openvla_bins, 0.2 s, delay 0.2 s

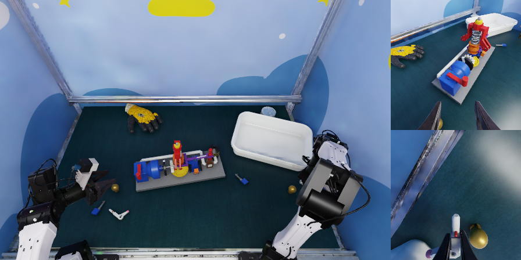R 443 218 881, 9 69 72, -78 50 -38, 11. L -295 162 754, 65 -27 71, 71 55 -44, 42. Camera 883, 0 -64 -77

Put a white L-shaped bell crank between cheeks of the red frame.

111 124 125 127 117 115 0 128 128 128 128 128 128 110
